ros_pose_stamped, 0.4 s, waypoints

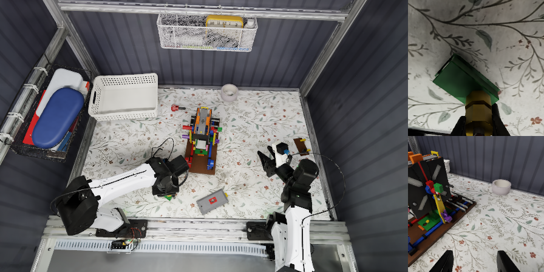R 270 -262 198, 84 49 -24, 50 -87 -1, 44. L 142 124 58, -1 0 -100, 15 -99 0, 26. Camera -100 -15 981, 48 -1 -88, 2 -100 2
right_pose: {position: {x: 0.2699, y: -0.2618, z: 0.1982}, orientation: {x: -0.762, y: -0.200, z: -0.594, w: 0.163}}
right_gripper: {position: 0.0444}
left_pose: {position: {x: 0.1418, y: 0.1240, z: 0.0578}, orientation: {x: -0.997, y: -0.078, z: 0.003, w: 0.002}}
left_gripper: {position: 0.0257}

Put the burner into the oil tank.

right_pose: {position: {x: 0.2701, y: -0.2619, z: 0.1980}, orientation: {x: -0.763, y: -0.199, z: -0.593, w: 0.163}}
right_gripper: {position: 0.0442}
left_pose: {position: {x: 0.1423, y: 0.1239, z: 0.0590}, orientation: {x: -0.913, y: -0.408, z: 0.004, w: 0.002}}
left_gripper: {position: 0.0148}
